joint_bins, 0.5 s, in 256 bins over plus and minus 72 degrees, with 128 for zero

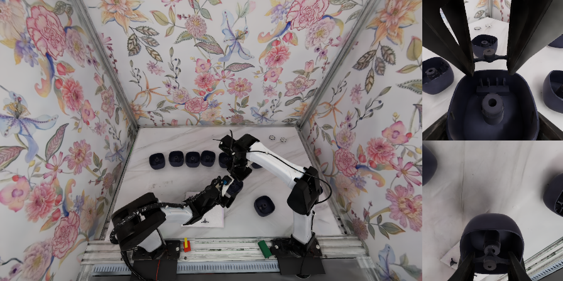R joints 43 113 107 -84 1 90, 270 -54 159, 0 -2 -100, -74 -68 1, 36. L joints -57 88 26 40 -8 -3, 239 -21 118, 62 -70 -36, -75 -66 0, 83. Camera -126 75 910, 64 -1 -77, -2 -100 0

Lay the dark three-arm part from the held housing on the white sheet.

143 123 97 157 128 119 69 175 147 116 159 177 148 190
